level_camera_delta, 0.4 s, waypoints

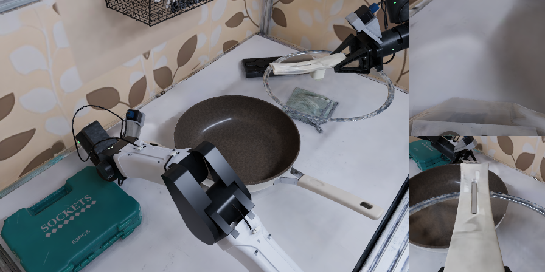R 313 451 702, -92 36 -13, -13 3 99, 39. L -167 660 617, 19 56 81, 97 -1 -22, 78. Camera 673, 0 70 71, 100 0 0

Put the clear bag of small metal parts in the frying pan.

R500499500501500501461 L501467499500500500460
